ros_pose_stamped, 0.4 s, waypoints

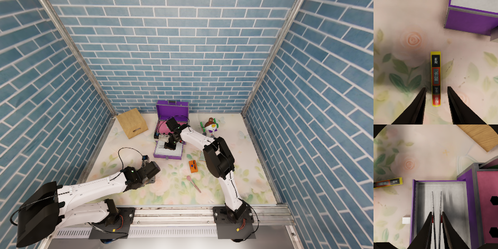R 366 68 73, 6 54 -84, 100 -9 1, 19. L 190 156 39, 42 4 -91, 11 -99 1, 39. Camera -54 -58 801, 64 -1 -77, -1 -100 1
right_pose: {position: {x: 0.3660, y: 0.0685, z: 0.0731}, orientation: {x: -0.708, y: -0.646, z: -0.213, w: 0.190}}
right_gripper: {position: 0.0188}
left_pose: {position: {x: 0.1898, y: 0.1563, z: 0.0391}, orientation: {x: -0.975, y: -0.054, z: -0.217, w: 0.009}}
left_gripper: {position: 0.0391}

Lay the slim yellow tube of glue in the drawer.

right_pose: {position: {x: 0.3659, y: 0.0699, z: 0.0750}, orientation: {x: -0.705, y: -0.647, z: -0.217, w: 0.194}}
right_gripper: {position: 0.0181}
left_pose: {position: {x: 0.1892, y: 0.1563, z: 0.0388}, orientation: {x: -0.975, y: -0.053, z: -0.216, w: 0.009}}
left_gripper: {position: 0.0395}
